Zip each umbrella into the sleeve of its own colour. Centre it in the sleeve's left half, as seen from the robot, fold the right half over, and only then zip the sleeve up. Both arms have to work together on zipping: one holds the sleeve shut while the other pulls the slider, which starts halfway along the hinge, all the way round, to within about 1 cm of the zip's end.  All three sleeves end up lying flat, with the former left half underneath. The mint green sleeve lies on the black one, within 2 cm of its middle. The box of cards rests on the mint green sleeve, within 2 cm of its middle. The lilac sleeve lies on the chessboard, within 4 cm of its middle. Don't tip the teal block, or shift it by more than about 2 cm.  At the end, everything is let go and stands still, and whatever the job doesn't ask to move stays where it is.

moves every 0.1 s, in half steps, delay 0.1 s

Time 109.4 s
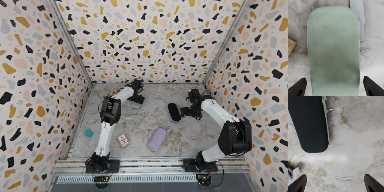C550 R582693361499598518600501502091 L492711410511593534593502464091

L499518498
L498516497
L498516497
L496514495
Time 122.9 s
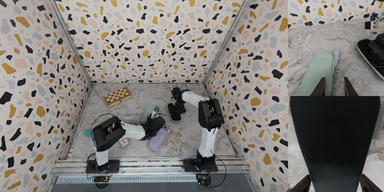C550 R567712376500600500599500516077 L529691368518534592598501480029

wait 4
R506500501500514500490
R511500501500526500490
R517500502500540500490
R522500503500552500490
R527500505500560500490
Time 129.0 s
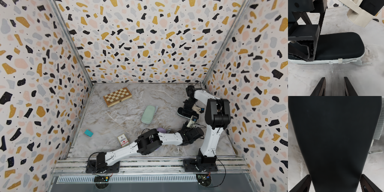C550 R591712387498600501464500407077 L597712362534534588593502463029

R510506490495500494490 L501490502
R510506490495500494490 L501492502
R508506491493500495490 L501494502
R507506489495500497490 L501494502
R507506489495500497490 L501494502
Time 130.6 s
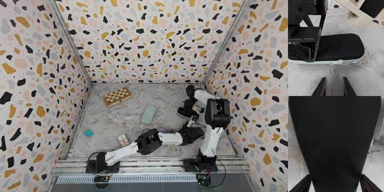C550 R591712387499600501464500407077 L597712362534534588593502463026

R507506489496500495490 L500512516500502503495
R507506489495500497490 L496516518
R507506489495500497490 L499520521
R507506489495500497490 L500528523
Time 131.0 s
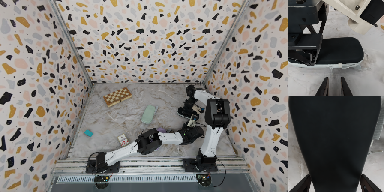C550 R591712387499600501464500407077 L597710363534532588593499464018

R507506489 L502528516499502506500
R507506489 L500538510499504508500
R507506489 L495548504496504511500
R507506489 L495548504496504511500
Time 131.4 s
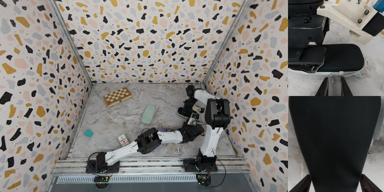C550 R591712387499600501464500407077 L598707365535530589593497464018

R507506489 L497546502496504511500
R507506489 L494546502496504511500
R507506489 L494542502497502510500
R507506489 L494528502498502507500
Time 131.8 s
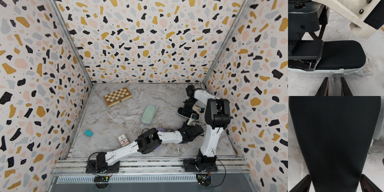C550 R591712387499600501464500407077 L598711365535532588593499463018

R507506489 L497514500
R505506491 L499506498
R505506491 L499504498
R507506489 L497504500
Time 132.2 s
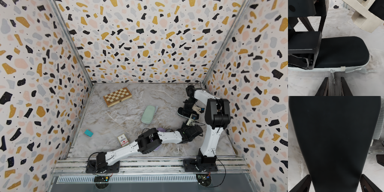C550 R591712387499600501464500407077 L598713366535533588593500463018

R507506489 L497504500
R507506489 L499504498
R505506491 L497504500
R505506491 L497504500
R505506491
R505506491
R505506491 L500496500
R505506491 L502496499
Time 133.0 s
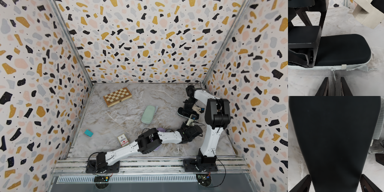C550 R591712387499600501464500407077 L597714365535534587593501463018

R505506491 L500496500
R505506491 L500496500
R505506491 L502496499
R505506491 L502494499
R504506489 L501494502
R505506491 L501494502502500499492
R505506491 L501496502502500499492
R505506491 L502496503502500499493
R505506491 L502498503
R505506491 L502498503502500499492
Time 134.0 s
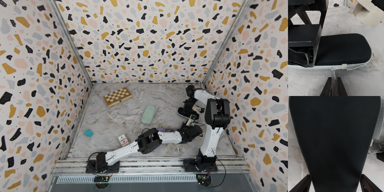C550 R591712387499600501464500407077 L597714365535534587593502463007

R505506491 L502496503502500499495
R504506489 L502496503
R504506489 L502498503
R505506491 L502496503
R505506491 L502496503
R505506491 L502496503
R504506489 L502496503
R504506489 L502496503
R504506489 L501496502
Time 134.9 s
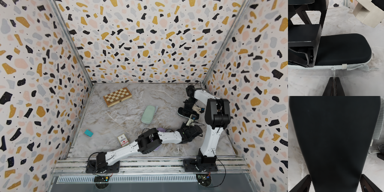C550 R591712387500600501464501407077 L597714366535534587593501463003

R504506489
R503506490
R501506489
R501506489
R501506489
R501506489
R501506489
R514506486495498494490 L484498505
R528506483493498491490 L467498510
R541506481492498486490 L451498513
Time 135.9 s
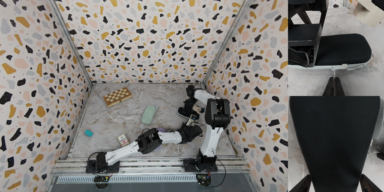C550 R592712387500600501464501407077 L597714366536532587592501462003

R552506479491498482490 L437498517
R556506481492496481490 L432498518497494505498
R560506483492496481490 L430498517498492507498
R560506483492494481490 L426498520498488507498
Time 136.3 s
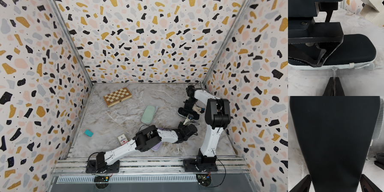C550 R592712387500600500463500407077 L593714366542531585590498456003

R562506485492492481490 L425498524499488508498
R560506486494490479490 L421500526499486508498
R561508487494488479490 L420500527499486508498
R563508489494484479490 L420500525499488508498
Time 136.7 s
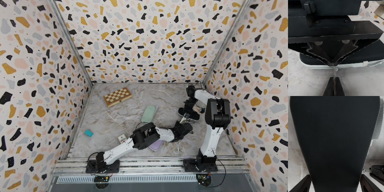C550 R592712387500600499464499407077 L588714369544531584589498455003

R563508489496480478490 L422500523497488510498
R561508490494470479490 L431500516496494508498
R559508491494460479490 L442500507498500507499
R554508491494450479490 L454500500498506507499
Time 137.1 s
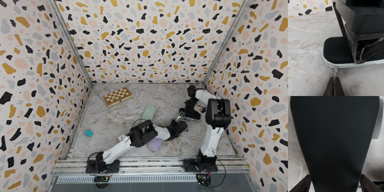C550 R593712386500600499470499405077 L580714372542531585590498456003

R552508492495444481490 L459500497498506507499
R553508489494442482490 L466500499496506508499
R551508488494440482490 L464500506496504508499
R551508490494438482490 L463500508496504508499
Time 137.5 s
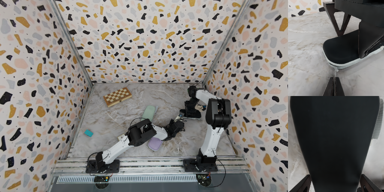C550 R594712385500600497493497400077 L580714370550531581585498448003

R548508490494436482490 L463500508496504508499
R545508490492434483490 L465500507498504507499
R544508488493432485490 L463500511499502508499
R543508487492432486490 L463500521499500508499
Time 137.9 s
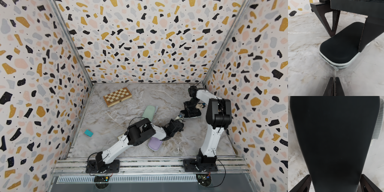C550 R594712384501600497521497402077 L581714368559531575579497439002

R542508485492432486490 L466500524497502510499
R540508486492430486490 L464500526499502511499
R538508490493428488490 L460500527499502511499
R535508493494428489490 L455500533501500512499
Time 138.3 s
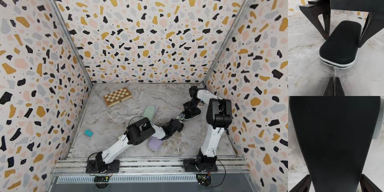C550 R595712382501600495546495411077 L582714367565531569573496432003

R533510494494428489490 L452500535501500512499
R533510497497428490490 L450498534503502513499
R534510501497430490490 L449498530503502513499
R533510500497430490490 L454496526501502512499
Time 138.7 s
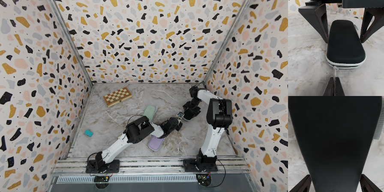C550 R595712380501600495569495428077 L581714368571530564568496427002

R533510500497430490490 L454496526501502512499
R533508497497428490490 L458496533501500512499
R533508494495428491490 L462496535500500510499
R535508490494430489490 L466496534499500508499
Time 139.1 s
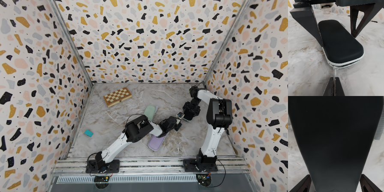C550 R594712379500600495586498450077 L582714367576531557561498421002

R536508487494430489490 L468496538498500507499
R537508486494430489490 L473496537496500508499
R537508486491428489490 L475496540495498507499
R539508485491428489490 L477496541497498505499
